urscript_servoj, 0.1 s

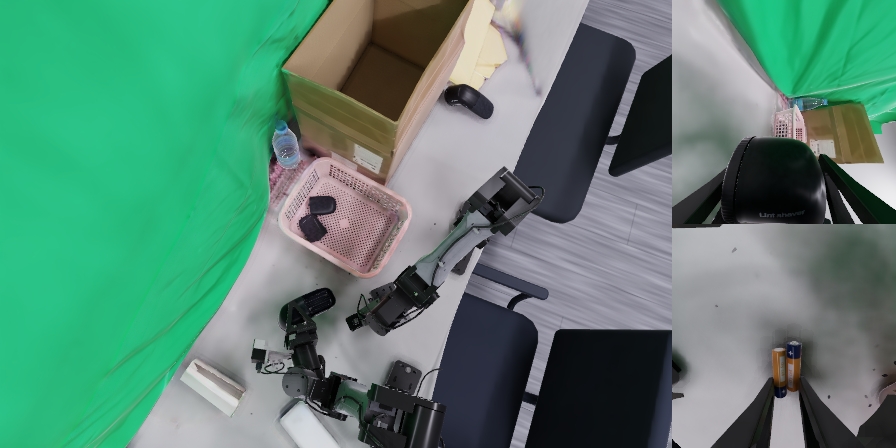R joints 69 90 45 -28 6 17, 123 53 23, 20 24 -95, 77 -63 0, 27. L joints 9 85 12 53 53 -61, 306 149 103, 69 -69 -22, 0 -31 95, 76. Camera 171 189 1200, 12 -25 -96, -90 -44 0
servoj([1.2000, 1.5665, 0.7934, -0.4815, 0.1079, 0.2979]) # right
rq_move(181) # right
servoj([0.1608, 1.4782, 0.2047, 0.9267, 0.9180, -1.0627]) # left
rq_move(46) # left

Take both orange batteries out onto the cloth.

servoj([1.1989, 1.5665, 0.7934, -0.4815, 0.1079, 0.2979]) # right
rq_move(199) # right
servoj([0.1608, 1.4782, 0.2047, 0.9287, 0.9190, -1.0627]) # left
rq_move(158) # left
